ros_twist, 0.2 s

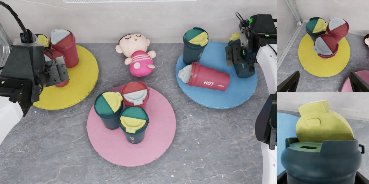R 617 -358 72, 50 -6 -86, 6 -99 10, 93. L 445 289 236, 72 19 -67, 27 -96 1, 93. Camera -4 -6 866, 51 3 -86, 1 -100 -2

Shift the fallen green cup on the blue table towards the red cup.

right_twist: {linear: {x: 0.007, y: 0.000, z: 0.012}, angular: {x: 0.00, y: -0.03, z: 0.01}}
right_gripper: {position: 0.093}
left_twist: {linear: {x: 0.000, y: 0.000, z: 0.000}, angular: {x: 0.00, y: 0.00, z: 0.00}}
left_gripper: {position: 0.093}
